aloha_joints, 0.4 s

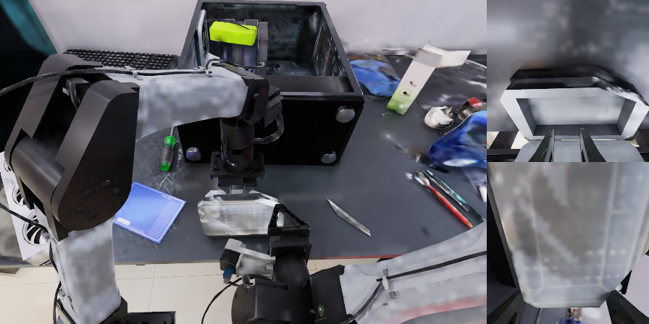R joints 87 72 13 -6 75 -25, 170 -69 85, 97 7 -24, 24 -1 97, 79. L joints -40 110 85 -71 4 -38, 246 8 79, -14 1 -99, -3 -100 0, 26. Camera -67 10 564, 63 -3 -77, -3 -100 1
[-0.696, 1.921, 1.486, -1.247, 0.078, -0.660, 0.29, 1.526, 1.257, 0.234, -0.101, 1.305, -0.437, 0.86]

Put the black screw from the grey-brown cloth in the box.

[-0.545, 1.719, 1.333, -1.229, 0.039, -0.523, 0.40, 1.526, 1.257, 0.234, -0.101, 1.305, -0.437, 0.76]
